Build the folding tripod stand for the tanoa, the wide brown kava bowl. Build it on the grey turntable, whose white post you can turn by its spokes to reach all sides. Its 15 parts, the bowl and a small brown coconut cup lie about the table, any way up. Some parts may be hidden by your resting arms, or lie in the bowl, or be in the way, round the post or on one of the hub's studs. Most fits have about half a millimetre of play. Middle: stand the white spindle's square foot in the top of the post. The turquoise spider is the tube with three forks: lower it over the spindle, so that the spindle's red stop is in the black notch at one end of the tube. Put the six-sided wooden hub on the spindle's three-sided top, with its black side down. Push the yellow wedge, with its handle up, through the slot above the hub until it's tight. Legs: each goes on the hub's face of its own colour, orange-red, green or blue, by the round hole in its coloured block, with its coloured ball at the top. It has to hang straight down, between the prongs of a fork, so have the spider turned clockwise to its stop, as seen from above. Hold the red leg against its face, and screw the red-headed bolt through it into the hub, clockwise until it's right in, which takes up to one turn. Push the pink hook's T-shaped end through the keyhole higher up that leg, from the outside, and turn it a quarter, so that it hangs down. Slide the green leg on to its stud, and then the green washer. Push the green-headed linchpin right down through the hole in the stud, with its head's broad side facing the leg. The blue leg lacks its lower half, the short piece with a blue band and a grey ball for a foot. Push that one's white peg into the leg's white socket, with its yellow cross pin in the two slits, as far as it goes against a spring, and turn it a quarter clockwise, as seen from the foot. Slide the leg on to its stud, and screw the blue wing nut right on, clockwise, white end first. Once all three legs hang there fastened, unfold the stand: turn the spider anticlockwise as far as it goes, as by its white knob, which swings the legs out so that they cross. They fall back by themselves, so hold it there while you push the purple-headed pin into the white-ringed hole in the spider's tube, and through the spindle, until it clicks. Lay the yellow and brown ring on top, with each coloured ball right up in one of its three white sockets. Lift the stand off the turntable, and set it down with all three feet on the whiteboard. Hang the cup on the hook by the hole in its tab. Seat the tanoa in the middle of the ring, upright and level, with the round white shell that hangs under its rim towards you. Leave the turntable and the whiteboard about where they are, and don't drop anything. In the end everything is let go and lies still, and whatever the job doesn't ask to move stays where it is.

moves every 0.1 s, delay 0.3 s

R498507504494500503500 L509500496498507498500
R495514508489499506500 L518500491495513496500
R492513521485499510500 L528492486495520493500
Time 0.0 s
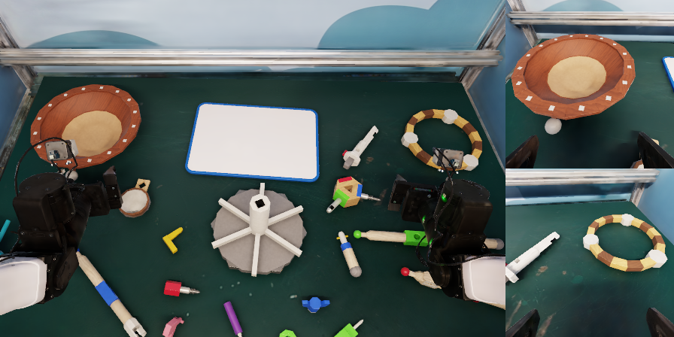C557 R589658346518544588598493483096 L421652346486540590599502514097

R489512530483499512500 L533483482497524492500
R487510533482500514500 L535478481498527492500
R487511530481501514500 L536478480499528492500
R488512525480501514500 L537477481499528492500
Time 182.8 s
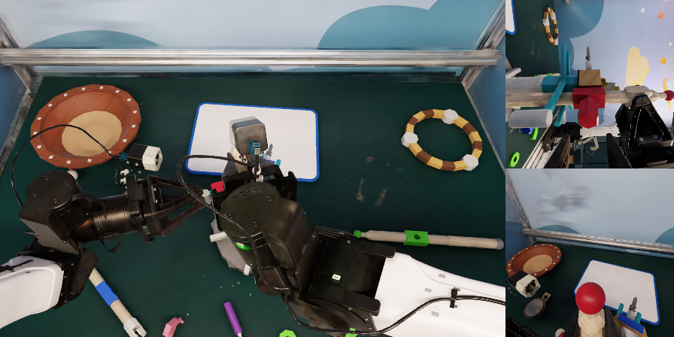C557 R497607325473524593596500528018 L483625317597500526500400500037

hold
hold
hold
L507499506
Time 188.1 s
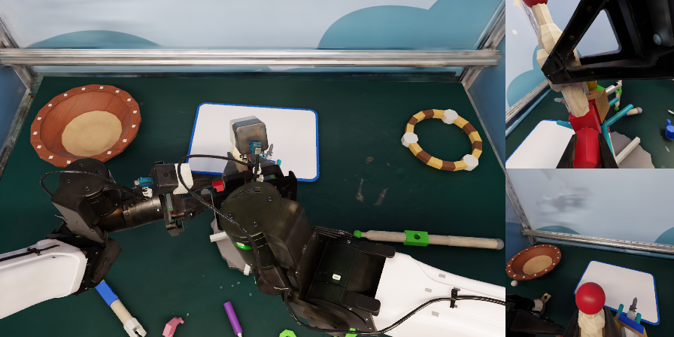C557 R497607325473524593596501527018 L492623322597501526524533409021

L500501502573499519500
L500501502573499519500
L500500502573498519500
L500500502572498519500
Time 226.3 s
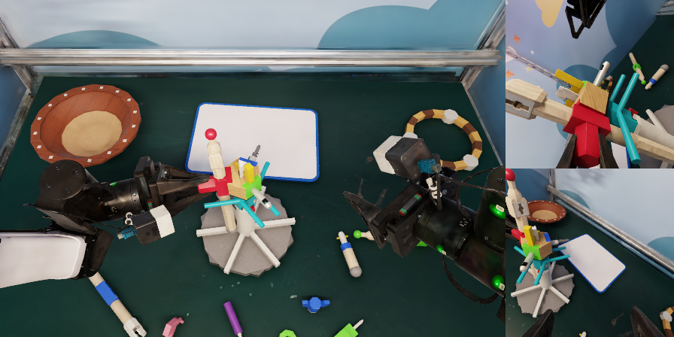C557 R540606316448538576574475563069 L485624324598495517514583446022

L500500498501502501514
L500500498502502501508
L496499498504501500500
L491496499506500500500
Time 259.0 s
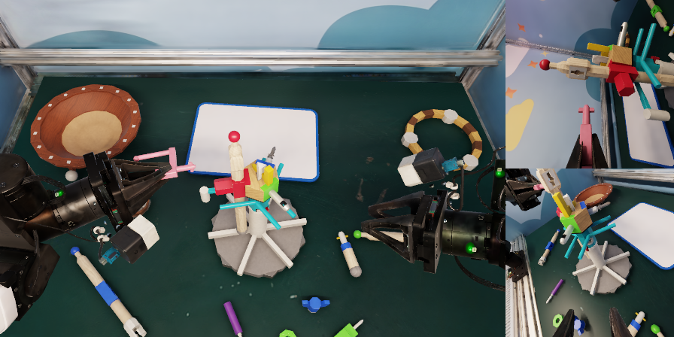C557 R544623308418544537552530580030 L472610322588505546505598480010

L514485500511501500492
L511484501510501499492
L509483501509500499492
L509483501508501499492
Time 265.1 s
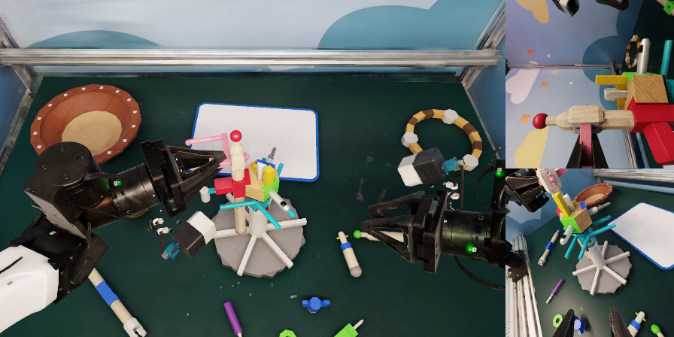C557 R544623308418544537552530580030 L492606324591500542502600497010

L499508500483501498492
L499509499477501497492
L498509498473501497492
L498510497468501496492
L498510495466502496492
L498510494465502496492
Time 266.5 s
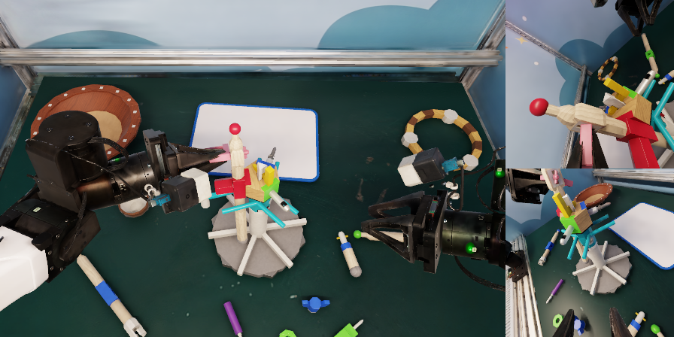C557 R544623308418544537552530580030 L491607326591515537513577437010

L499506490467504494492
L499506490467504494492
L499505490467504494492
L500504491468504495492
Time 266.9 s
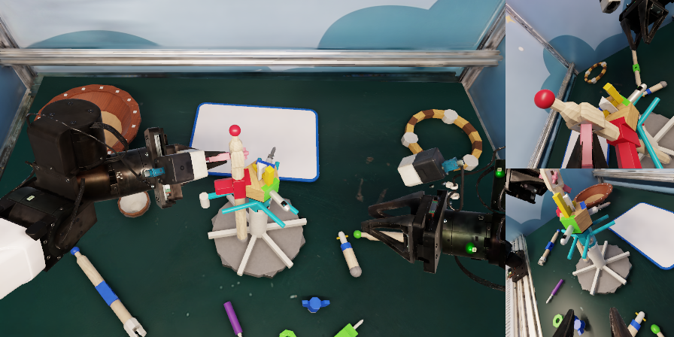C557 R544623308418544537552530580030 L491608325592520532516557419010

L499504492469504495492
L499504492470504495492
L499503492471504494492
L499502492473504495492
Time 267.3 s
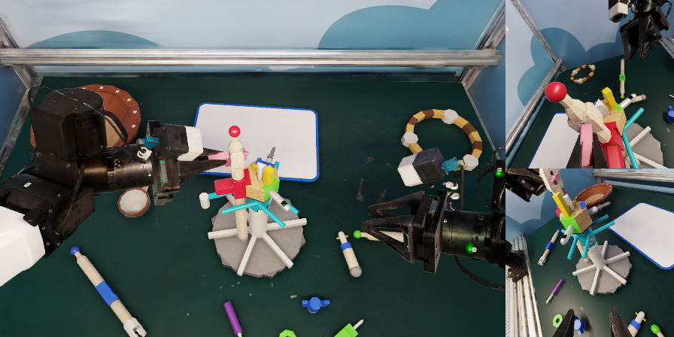C557 R544623308418544537552530580030 L491608325594523526517533407010

L500501492475504495492
L500501491481504496492
L500501490487504497492
L500501490491504497492
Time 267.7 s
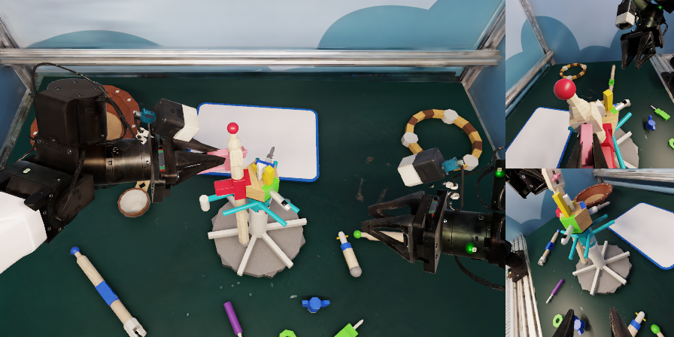C557 R544623308418544537552530580030 L491608326595525521519511402010

L500501491493504498492
L500501491494504498492
L500501491495504498492
L500501492495504498492
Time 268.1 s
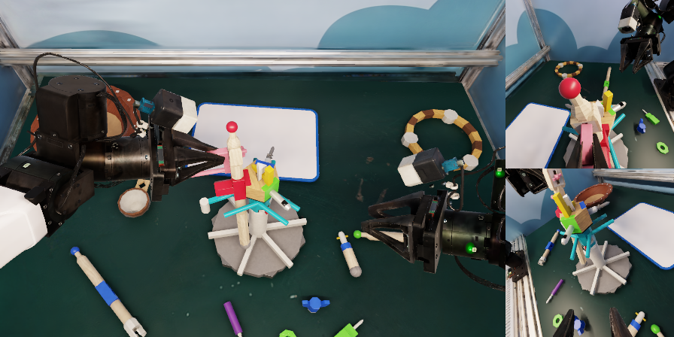C557 R544623308418544537552530580030 L491609326595525519519502402010

L500501494497503499492
L500501496
L500501497
hold
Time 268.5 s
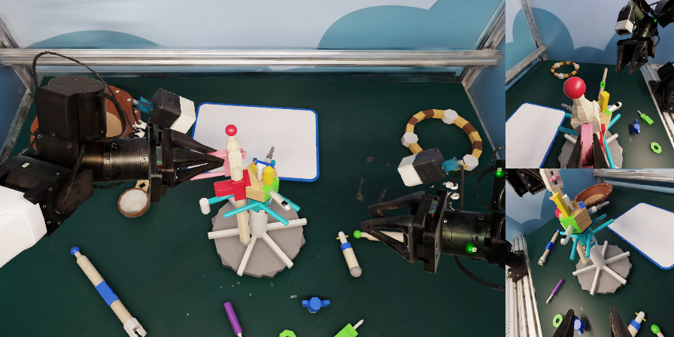C557 R544623308418544537552530580030 L491608324596524516517498402010

hold
hold
hold
L500502499500500500515
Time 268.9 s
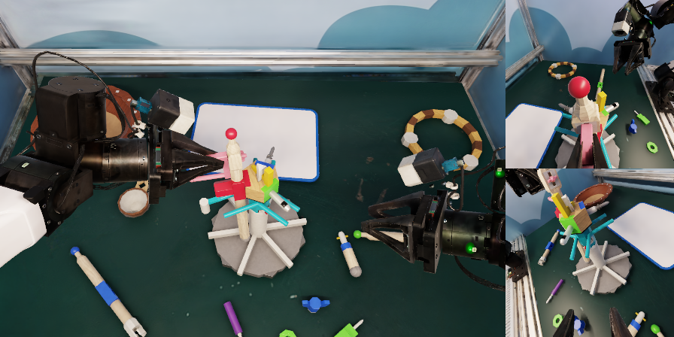C557 R544623308418544537552530580030 L491608324596524515516497401010

L500502498499500500515
L496502498499500500513
L492501499
L487499499
L484497500
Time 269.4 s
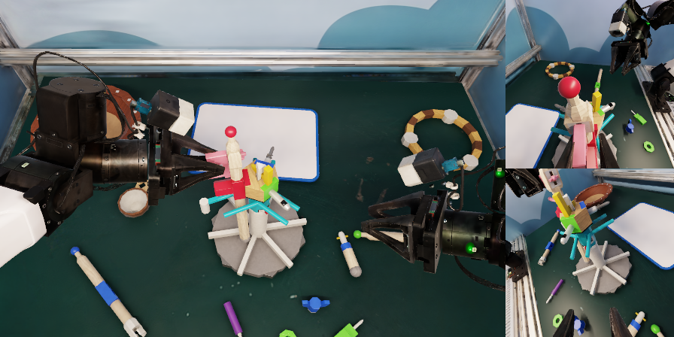C557 R544623308418544537552530580030 L491609323596524513514495401023

L485495500503498501500
L488493500505499501500
L489492500506499501500
L489489502507498500500
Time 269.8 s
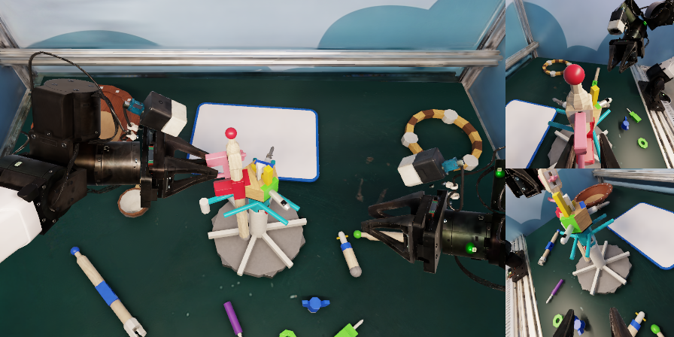C557 R544623308418544537552530580030 L488610322596524511514491401024

L489487503507497500500
L490485503508498500500
L493486503508498500500
L495488503508498500500
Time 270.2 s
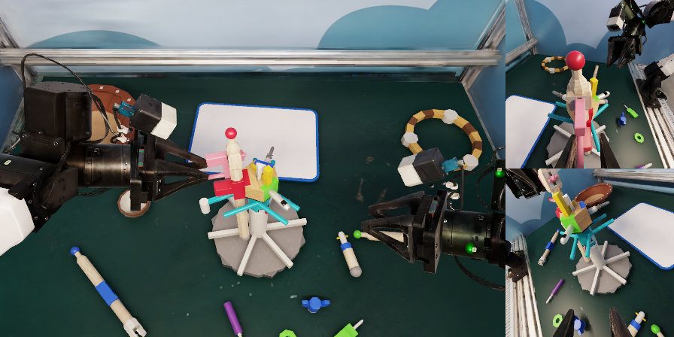C557 R544623308418544537552530580030 L485610321596525511514489402024

L497490503507498501500
L497490503507498501500
L497490504507498501500
L497490504507498500500
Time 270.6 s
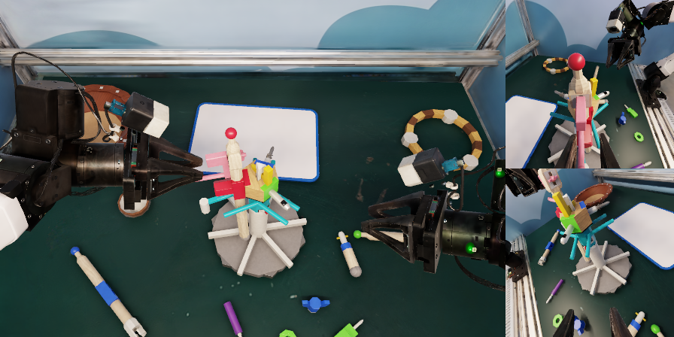C557 R544623308418544537552530580030 L483609321596524511514490401024

L498491504506498500500
L498494504505498501500
L499497504503498501500
L499499504502498501500
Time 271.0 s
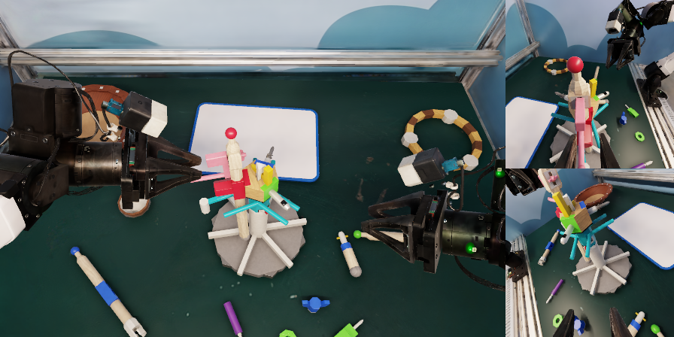C557 R544623308418544537552530580030 L483608321596524512514492401024

L500501503
L500501502
hold
hold
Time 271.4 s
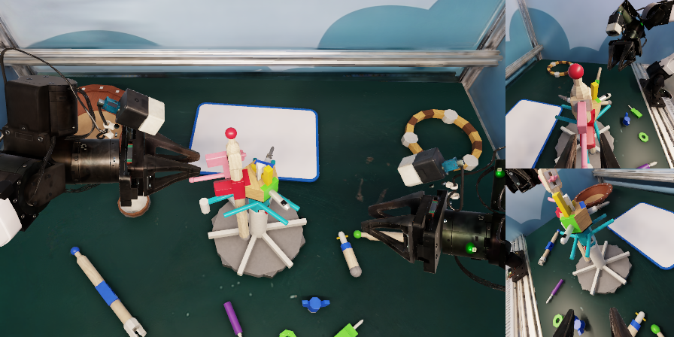C557 R544623308418544537552530580030 L483606321596524513515496401024

hold
hold
L491504501502495500500
L482507502504490501500
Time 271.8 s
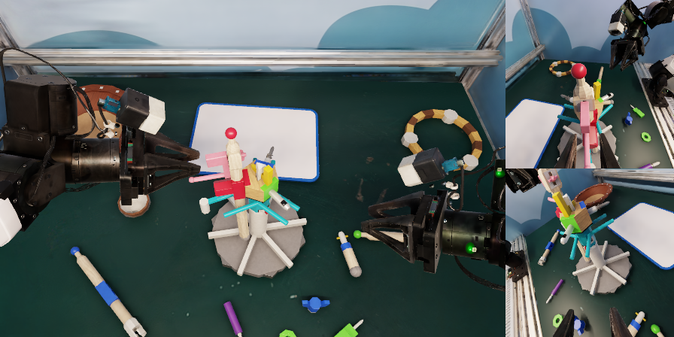C557 R544623308418544537552530580030 L483607322596524514516497401024

L477522499505487501500
L478534498505487500500
L485533499503490500500
L490534500502492500500
L492533500503492499500
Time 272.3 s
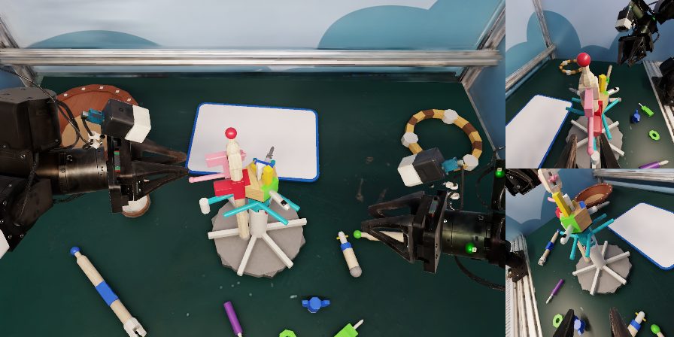C557 R544623308418544537552530580030 L477609321594523525525502403024

L494530499502494499500
L497530499500495499500
L500523500500496500500
L501525498499497500500
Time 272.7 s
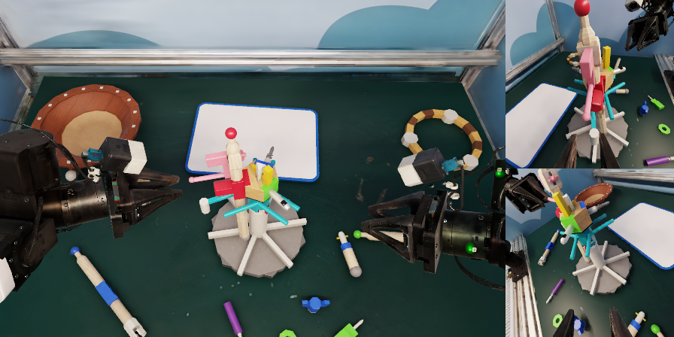C557 R544623308418544537552530580030 L474621319592523532533503406024

L501520499498498500500
L504518499498499500513
L506517500497499500513
L507520499496499500507
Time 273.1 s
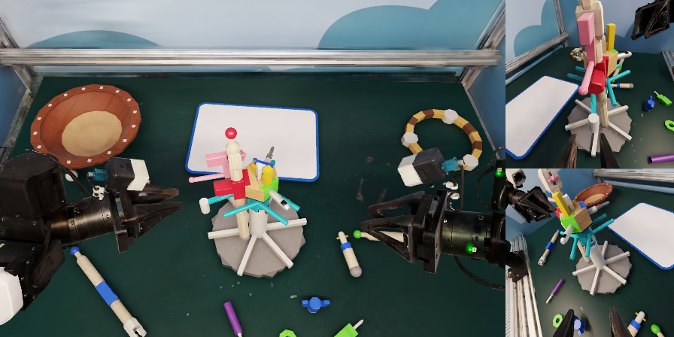C557 R544623308418544537552530580030 L473628319590523537537503407024

L506521499495499500500
L504517499496500500500
L505515499496500500500
L507514499496501501500
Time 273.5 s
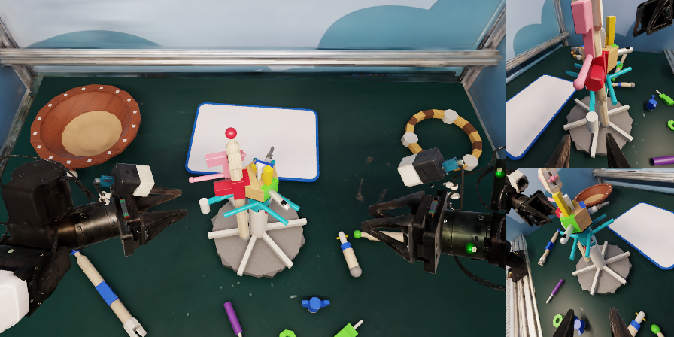C557 R544623308418544537552530580030 L474630318590523537538503407036

L509515498495501501500
L507515499495501501500
L504513499496500500500
L502511499496500500500
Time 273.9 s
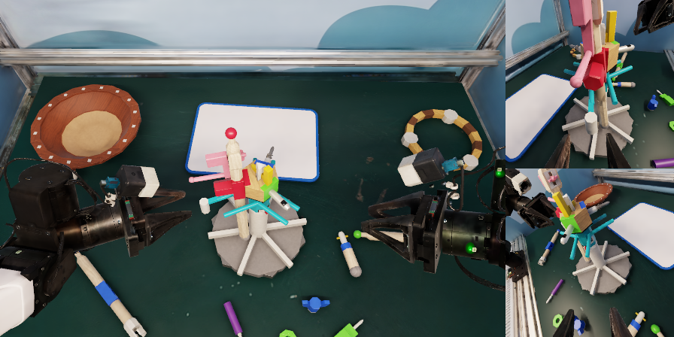C557 R544623308418544537552530580030 L476632319590523537537503407036

L502511499497500500500
L502512498496500501500
L502512498496500501500
L502510497496500501500
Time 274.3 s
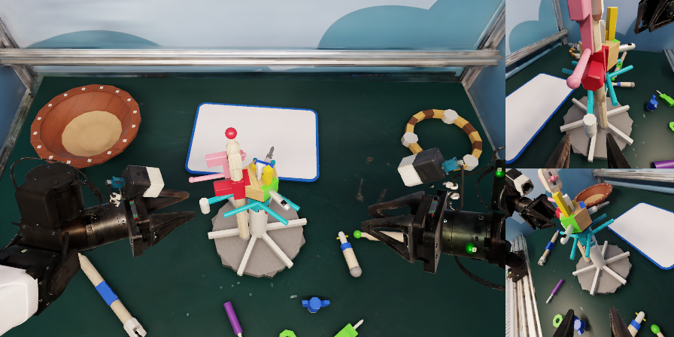C557 R544623308418544537552530580030 L477632319590523537537502407036

L501507498
L500504499
L500502500
L500501499
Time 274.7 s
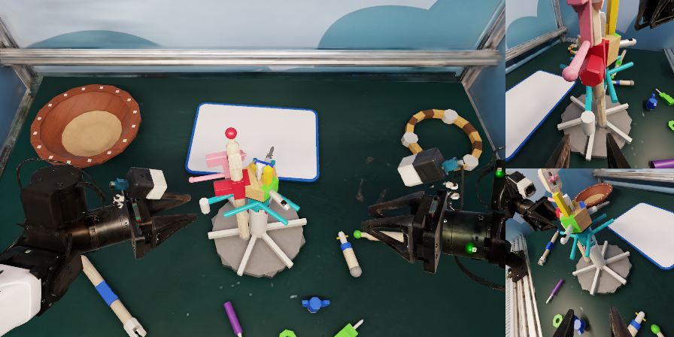C557 R544623308418544537552530580030 L477635319590525536537500407036

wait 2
L506501503500499500500
L510501507501498500500
L511500508
L509498509502498499500
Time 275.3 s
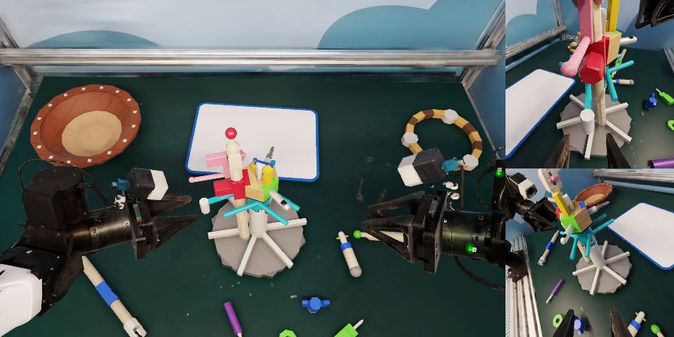C557 R544623308418544537552530580030 L477635318590525536537499407036

L508496509503498499500
L509495508503499499500
L508495507504500499500
L508494507504500499500
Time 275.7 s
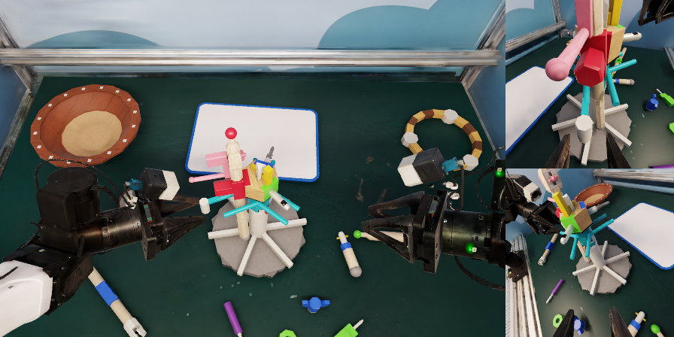C557 R544623308418544537552530580030 L481638319589527536538497407036

L508493507504500499500
L508493507504500499500
L505491507504500499500
L503489508504499498500
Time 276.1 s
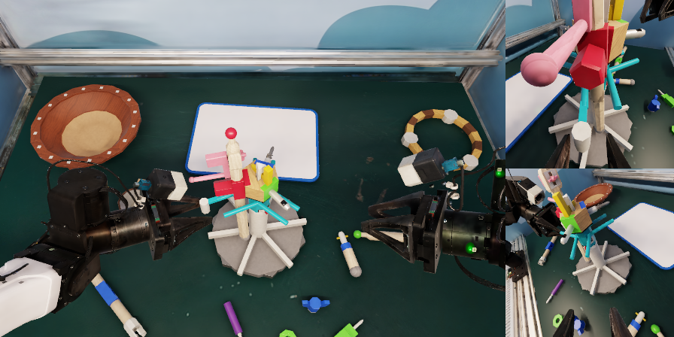C557 R544623308418544537552530580030 L483639319589528535537497407036

L502488508505499498500
L502488507505500498500
L502489506505500499500
L502489506504500499500
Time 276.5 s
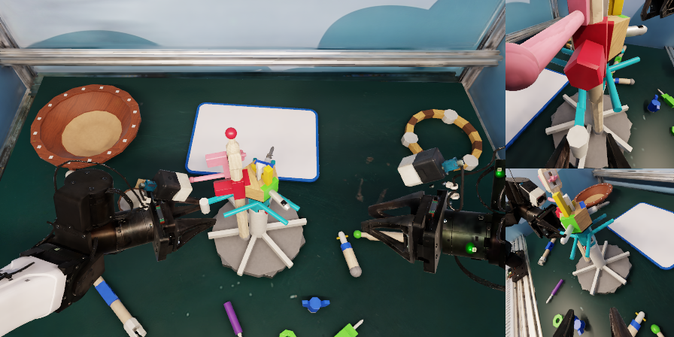C557 R544623308418544537552530580030 L484640319589528535537496407036

L502490505504500499500
L502492504503500499500
L501496502
hold
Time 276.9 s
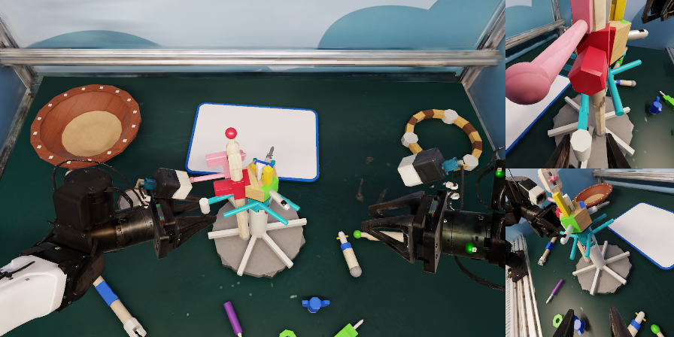C557 R544623308418544537552530580030 L484639320590527536538497407036

hold
hold
hold
hold
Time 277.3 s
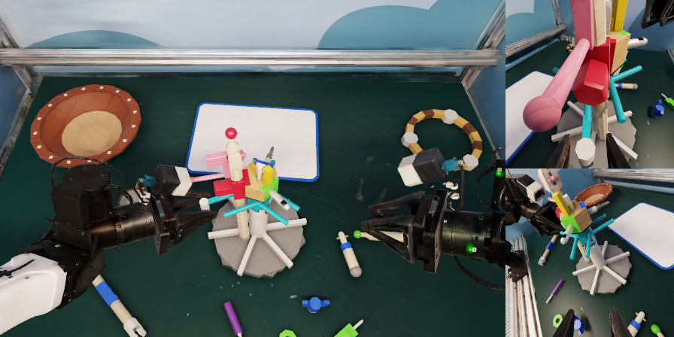C557 R544623308418544537552530580030 L485637321590525536538499407036

L500501500500500500464
L500501500500500500464
L500500500500500500485
L500500500500500500487
L500500500500500500487
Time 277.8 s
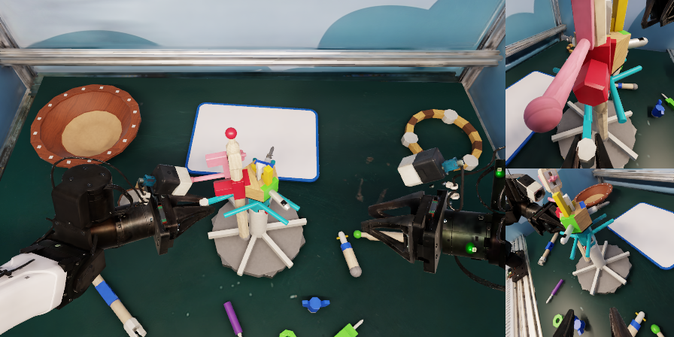C557 R544623308418544537552530580030 L485637321590525536538499407015

L500500500500500500487
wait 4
L500502498500506500490
L500503497500512500490
L499503500499515501490
L499503501499516501490
L499503502499515501490
L499503502500514500490
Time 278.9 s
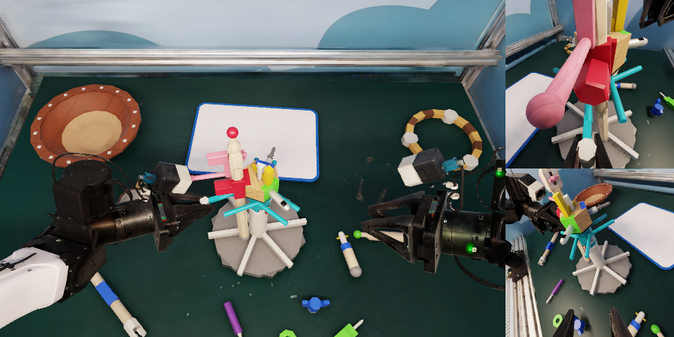C557 R544623308418544537552530580030 L485637322591525532533499406015

L499503500500511500490
L499503501500509500490
L499502502500507501490
L499501503499507500490
